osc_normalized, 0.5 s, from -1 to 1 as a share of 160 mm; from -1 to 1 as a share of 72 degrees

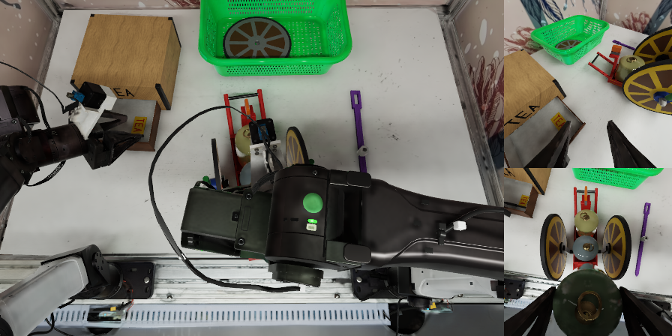R 122 -27 234, 46 4 -89, 16 -99 4, 80. L 280 247 153, 51 -67 -55, -79 -62 3, 47. Camera -1 0 700, 34 0 -94, 0 -100 0

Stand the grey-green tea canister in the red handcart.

[-0.011, -0.002, -0.206, -0.006, 0.050, 0.001, -0.59, 0.000, 0.000, 0.000, 0.000, 0.000, 0.000, -0.06]
